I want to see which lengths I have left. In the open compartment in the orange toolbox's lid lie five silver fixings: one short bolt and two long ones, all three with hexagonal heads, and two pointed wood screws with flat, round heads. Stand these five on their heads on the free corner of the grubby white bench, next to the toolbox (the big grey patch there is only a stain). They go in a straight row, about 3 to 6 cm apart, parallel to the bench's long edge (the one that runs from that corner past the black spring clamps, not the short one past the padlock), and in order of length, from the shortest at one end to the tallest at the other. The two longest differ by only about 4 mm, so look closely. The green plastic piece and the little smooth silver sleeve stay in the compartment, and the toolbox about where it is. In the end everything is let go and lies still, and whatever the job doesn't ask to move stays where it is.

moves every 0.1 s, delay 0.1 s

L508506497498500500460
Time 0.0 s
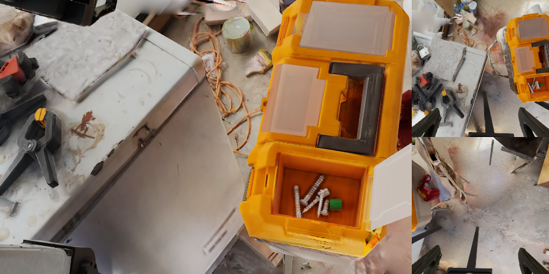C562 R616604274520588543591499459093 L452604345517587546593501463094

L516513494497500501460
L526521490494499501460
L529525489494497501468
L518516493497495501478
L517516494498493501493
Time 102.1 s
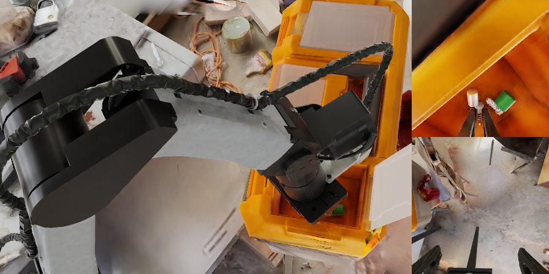C562 R616604274520588543591499459093 L515691312519598502558490419012

L500502499499499501488
hold
hold
hold
L500498499
L499494499
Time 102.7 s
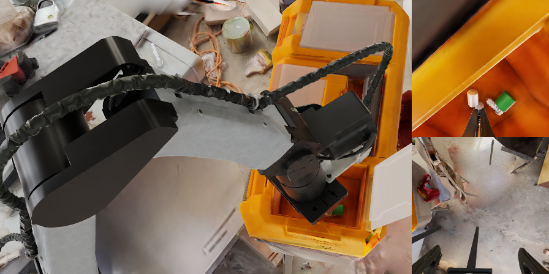C562 R616604274520588543591499459093 L515691312519598501559490420005

L500479499
L501465500
L502452501
L504442502502500497496
L503452501502500497496
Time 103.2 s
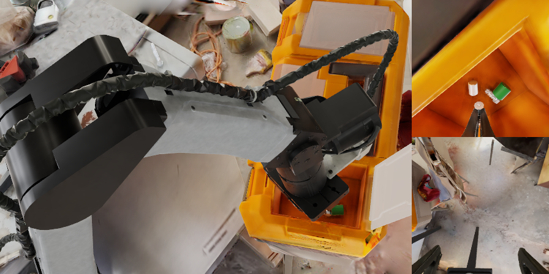C562 R616604274520588543591499459093 L515685312516599500559491420005

L501469500
L498483499
L499488499
L502487500
L503487501502501497496
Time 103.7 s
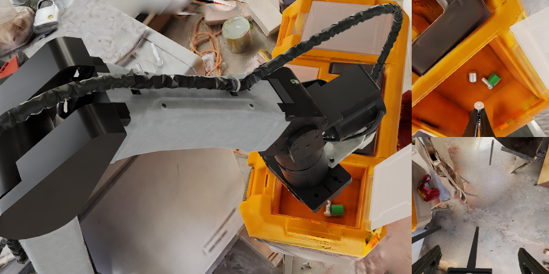C562 R616604274520588543591499459093 L515679312516599500559491420005

L504487502502501497496
L505488503502501497496
L504492502
L502497501
hold
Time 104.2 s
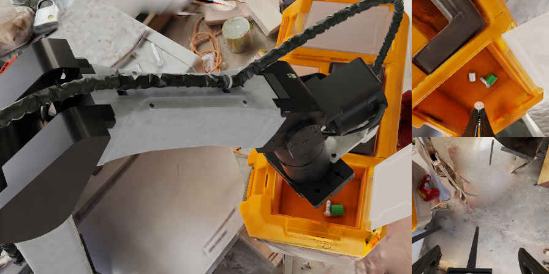C562 R616604274520588543591499459093 L516675313518598501559490420005

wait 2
L493495504500500501505
L487490509500499502500
L475485515500498503500
L467483521500497504500
L473488515499499504500
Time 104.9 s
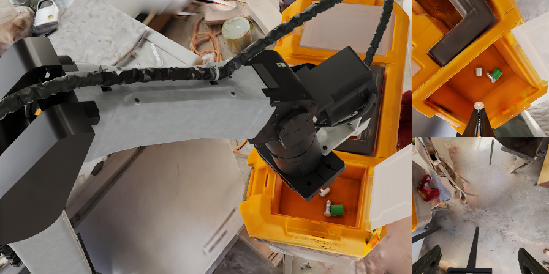C562 R616604274520588543591499459093 L512672315517599501560491421005

L471491514499499505500
L468493515498499505500
L465491519499498505500
L462489522500497504500
L462489521500498504500
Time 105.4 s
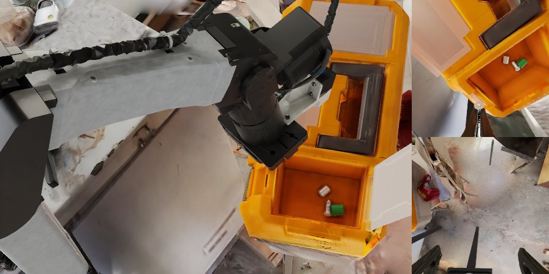C562 R616604274520588543591499459093 L500668323513599501564493424005

L461489522500498504500
L472493515500499504500
L472493516500499503500
L470492518500499503500
L463490524501497503500
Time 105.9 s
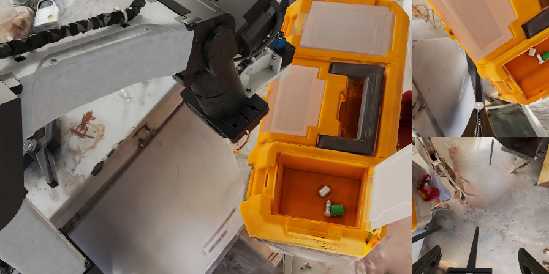C562 R616604274520588543591499459093 L488664331509600502568495427005

L473491518501498502500
L474492516501499502500
L471493518501498502500
L464491523502496502500
L473493518502497501500
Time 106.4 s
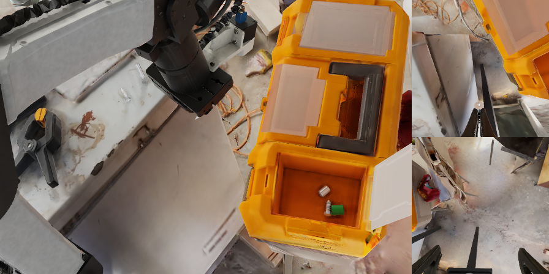C562 R616604274520588543591499459093 L477661340508600504572497431005

L474494517502499501500
L471494518502499501500
L464493524503497501500
L473495518502497501500
L474497517501499501500
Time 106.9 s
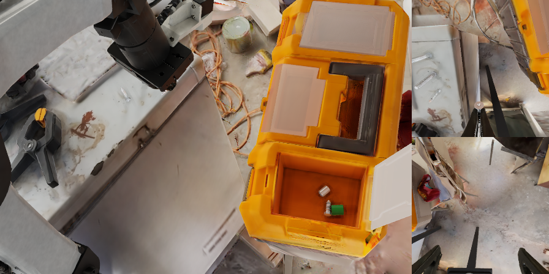C562 R616604274520588543591499459093 L465658349507599509576501435005

L471500518501499502500
L463501523501497502500
L472504517
L474509517499499501500
L472512519499499501500
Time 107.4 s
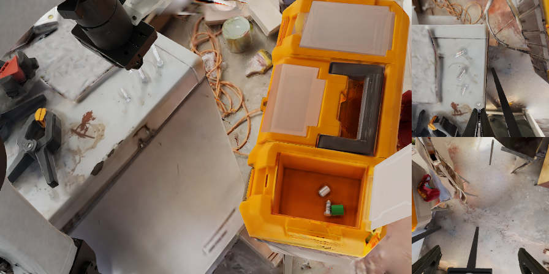C562 R616604274520588543591499459093 L453655357506599514579504439005

L464514525500498501500
L473512519
L479520518500501499500
L482529518499503498500
L479537521498502497500
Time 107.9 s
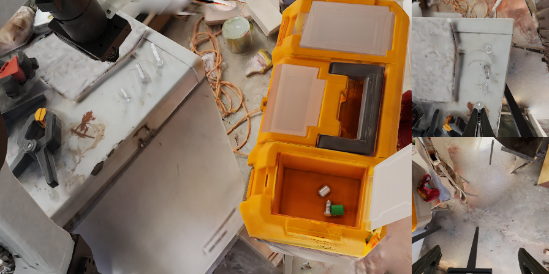C562 R616604274520588543591499459093 L443658363504599514580505441005

L484530517498501497500
L492528512499502497500
L499525509500503497500
L499529507500502497500
L498533503498501497500
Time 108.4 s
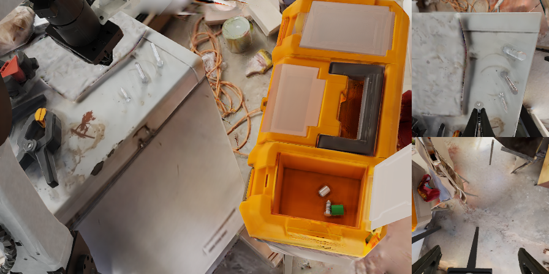C562 R616604274520588543591499459093 L438667368505599512579504439005

L498532499496500497500
L499528498497500497500
L499525498497500497500
L499524497497500497500
L499522497497500498500
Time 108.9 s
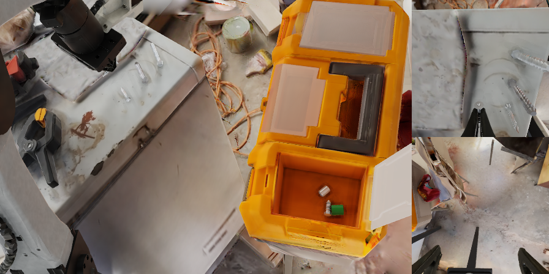C562 R616604274520588543591499459093 L437673369506599512579503438005

L500522496496500498500
L501523495496500498500
L500521495496499498500
L501520494496499498500
L501518494497499498500
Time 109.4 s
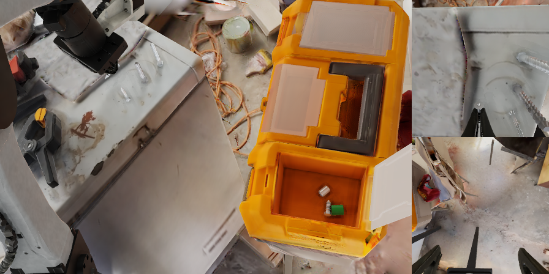C562 R616604274520588543591499459093 L437675370506599512578503438005

L500517494497499498500
L501516493496499498500
L501514494496499498500
L500514494496499498500
L500513495497499498500
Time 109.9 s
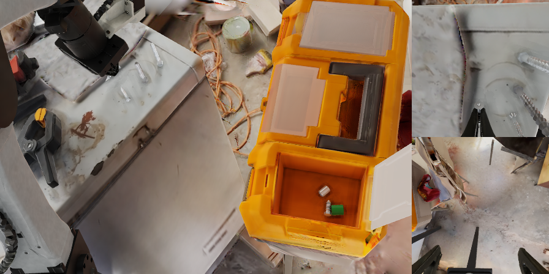C562 R616604274520588543591499459093 L437677369506599512578502438005

L500509496
L500503499
hold
hold
hold
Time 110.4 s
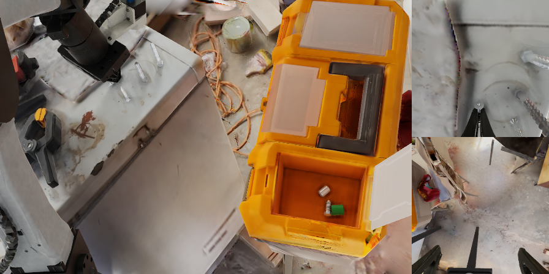C562 R616604274520588543591499459093 L437680368508599510579500438005

hold
L500499500500500500517
L499499500500500500517
L499497500500500500511
L500495500
L499493498505501496500
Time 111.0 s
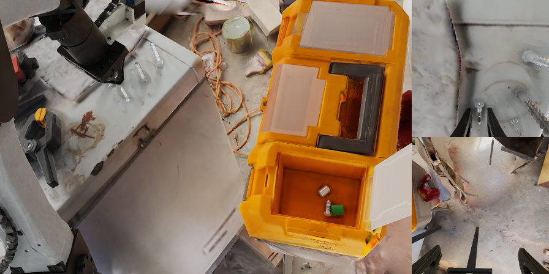C562 R616604274520588543591499459093 L437680368508599510579500439021

L498490497511502492500
L497489495517502488500
L498489496520503487500
L502491504517504491500
L504492510512504495500
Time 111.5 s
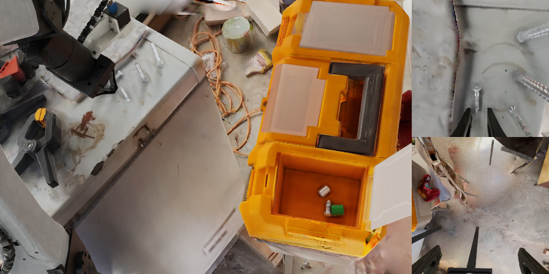C562 R616604274520588543591499459093 L434680364519596520580497440021

L506494511508504498500
L504496508506503499500
L503498505504502499500
L503500503503502500500
L503500502503502500500
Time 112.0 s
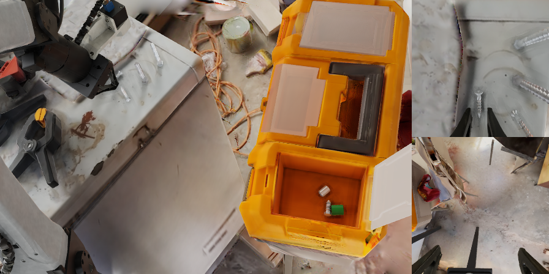C562 R616604274520588543591499459093 L435679366523594526578498438021

L503500501
L503499501
L503498501
L503498501
L503498501
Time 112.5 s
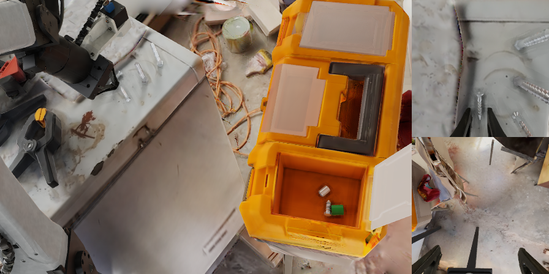C562 R616604274520588543591499459093 L435680366523594527578499438021

L502498500
L502498500
L501498499
L501498499
L500498499
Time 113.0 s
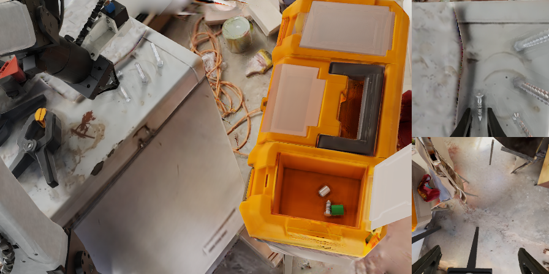C562 R616604274520588543591499459093 L435680367523593528578500437021

hold
hold
hold
hold
hold
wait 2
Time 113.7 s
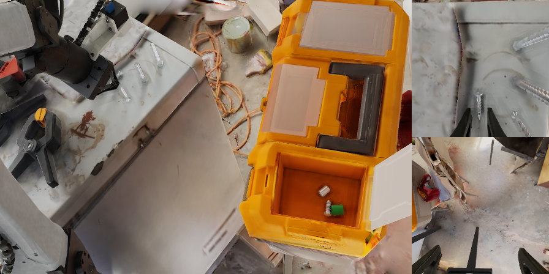C562 R616604274520588543591499459093 L435679366523593528578500437021

hold
L499501501
L500503501
L500503501
L500502501
L499502501500500500495
L500502501500500500494
L500502501
L500502501
L499502501
L500502500
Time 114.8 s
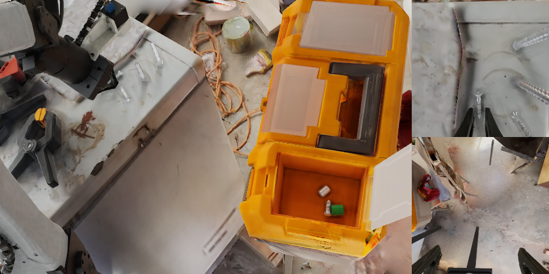C562 R616604274520588543591499459093 L435679366523593528578500437016

L500502500
L500502500
L500502500
L500502500
L500502500
L500502500499500500485
L500501500500500500485
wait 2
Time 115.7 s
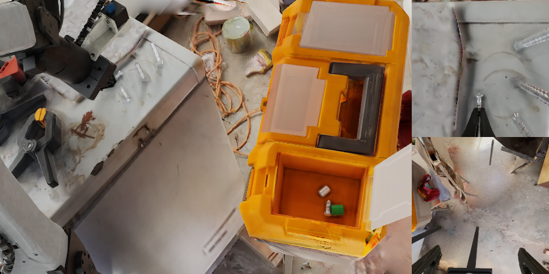C562 R616604274520588543591499459093 L435680367523593528578500437005

hold
L500492499499500501496
L499484499499501502496
L496479498499502507496
L493475499500504512496
L490474497502506519496
L487473496503507523496
L485475493503507526496
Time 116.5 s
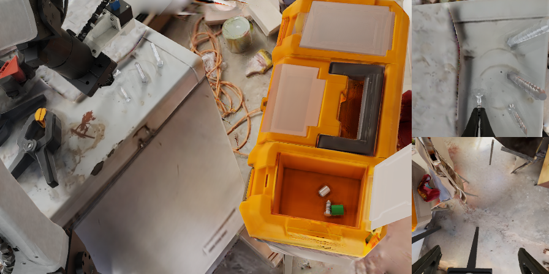C562 R616604274520588543591499459093 L435676365516596525574505433005

L483477490503507528496
L483481486504507530496
L484484483504506531496
L485487488500525530496
L486488497497545529496
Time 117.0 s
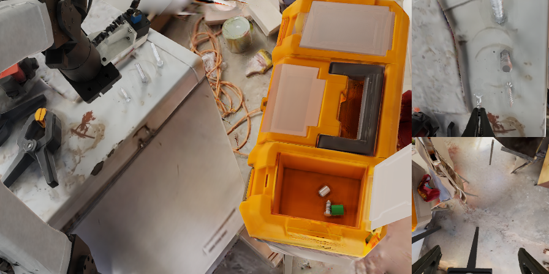C562 R616604274520588543591499459093 L434671361490596527558528423005

L487489502493560528496
L489490501490569529496
L491489497492553528496
L492488493497535527496
L493487489502519528496
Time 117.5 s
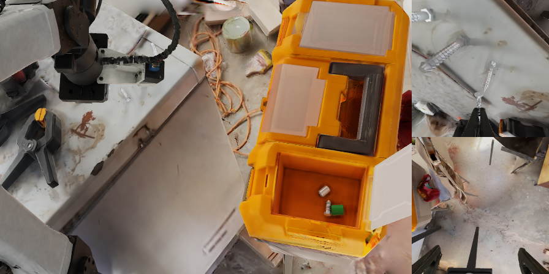C562 R616604274520588543591499459093 L432671360481594529489527404005

L494487488506512529496
L492487489509507530496
L490487489511504530496
L490487492512503530496
L491486494513503530496
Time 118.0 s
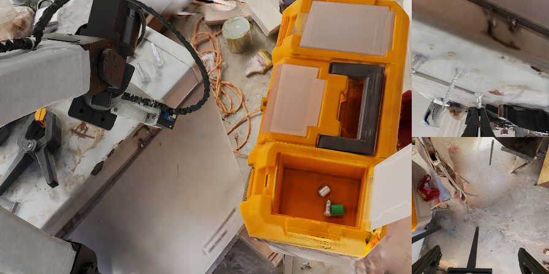C562 R616604274520588543591499459093 L433672353460584537462521410005

L492485496513502530496
L492485497513502530496
L493487498512502530496
L494489498511502530496
L496489500510503530496
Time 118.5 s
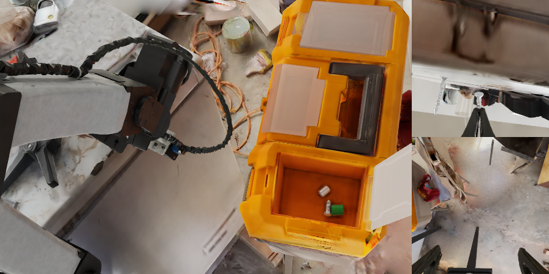C562 R616604274520588543591499459093 L435672350440563549446514417005

L498488501510503530496
L499491502509503528496
L499493502509503525496
L498494501509502521496
L497491501508501514496
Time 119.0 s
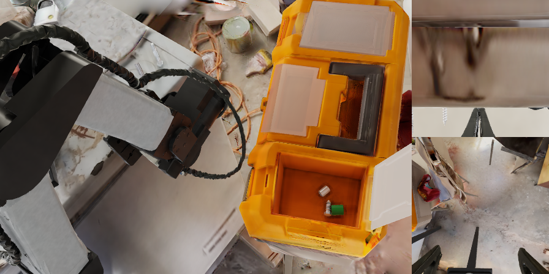C562 R616604274520588543591499459093 L437674350429540558437501422005

L497494500506500509496
L497496499504499505496
L496498499503499505496
L496500498502499504496
L497501498501499503496
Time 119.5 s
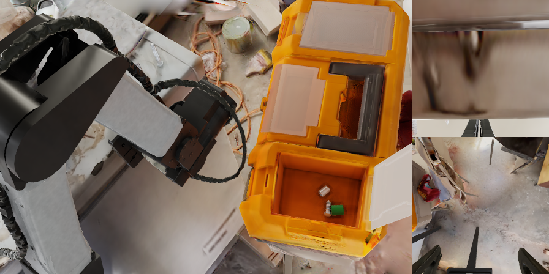C562 R616604274520588543591499459093 L437675350427531561436500423005

L497503498
L497504497
L498506497
L498505497
L498505497
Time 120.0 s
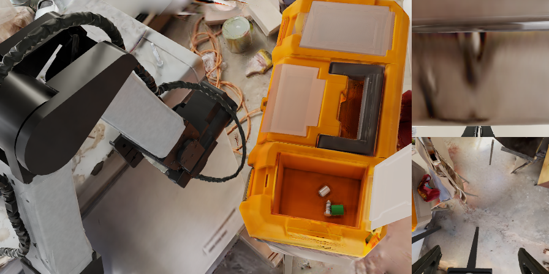C562 R616604274520588543591499459093 L437675351426527561437500423005

L498505497
L499505497
L499505497
L499505497
L499505497
L499505497
L499502498499500499496
L500500500500500500496
L500500500500500500517
L500500500500500500517
L500499500500500500513
L500495500
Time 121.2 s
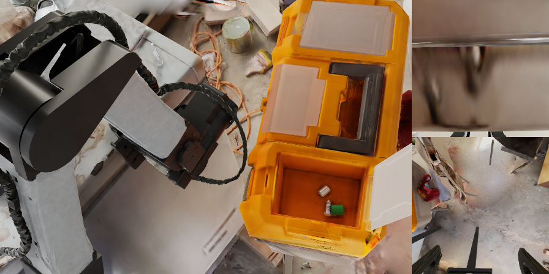C562 R616604274520588543591499459093 L437676351426530561436500423020

L505492496502503502500
L509490493502506502500
L516489489501509501500
L521486490501511500500
L525487493496512498500
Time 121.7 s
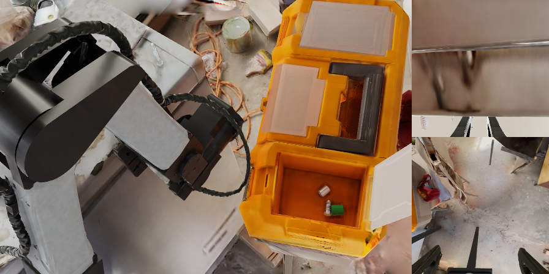C562 R616604274520588543591499459093 L441676348431530566431498428020

L524490494489512497500
L524492495483511496500
L526494495478511495500
L530495494476512494500
L530496491475512494500
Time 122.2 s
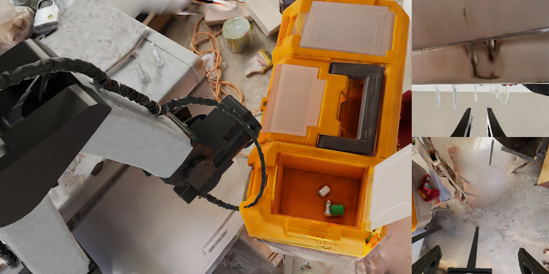C562 R616604274520588543591499459093 L451673346444544570420494440020

L530497486474512494500
L531497484473512493500
L533496481473512492500
L535496479474511491500
L538496476474511490500
